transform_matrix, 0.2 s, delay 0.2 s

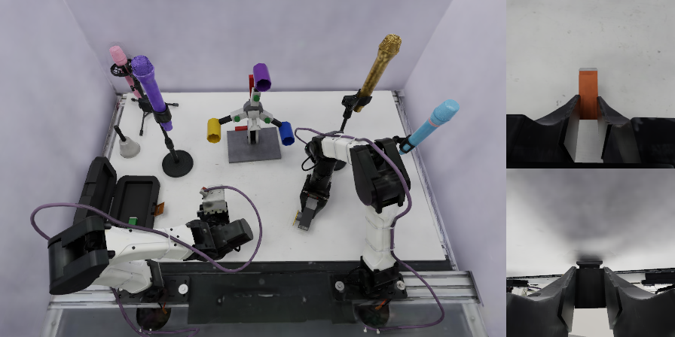R 231 -159 20, -40 17 -90, -38 -92 -1, 32. L 195 125 81, 84 9 -53, 12 -99 3, 21. Camera -157 12 948, 51 1 -86, -1 -100 -1
right matrix: 0.834 -0.383 -0.397 0.231 -0.343 -0.924 0.171 -0.159 -0.432 -0.006 -0.902 0.020; gripper: 0.032
left matrix: 0.521 0.123 0.845 0.195 0.090 -0.992 0.089 0.125 0.849 0.029 -0.528 0.081; gripper: 0.021

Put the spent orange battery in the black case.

right gripper: 0.001
left matrix: 0.488 0.247 0.837 0.220 0.120 -0.969 0.216 0.179 0.864 -0.005 -0.503 0.078; gripper: 0.000
